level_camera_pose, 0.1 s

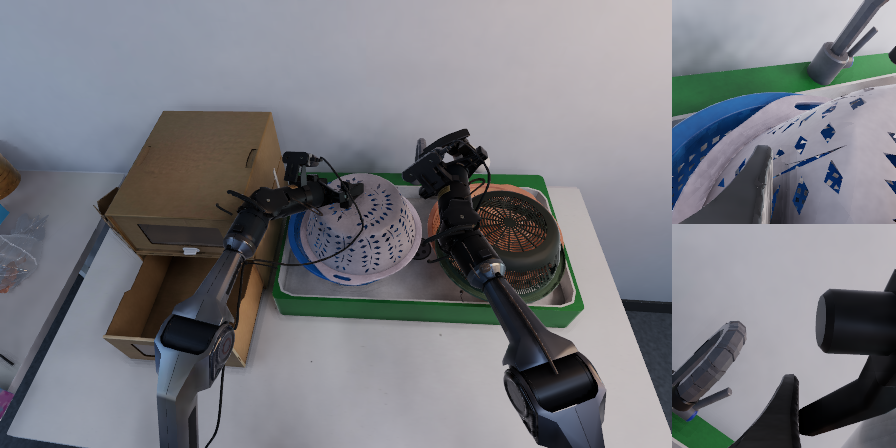R 189 567 606, 11 12 99, 69 -73 1, 67. L -33 654 605, 66 44 61, 76 -37 -54, 99. Camera 889, -5 79 61, 100 6 0
R547642401511512599569427501067 L492664401566544561576463446099

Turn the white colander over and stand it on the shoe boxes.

L492660402565541564576462447099
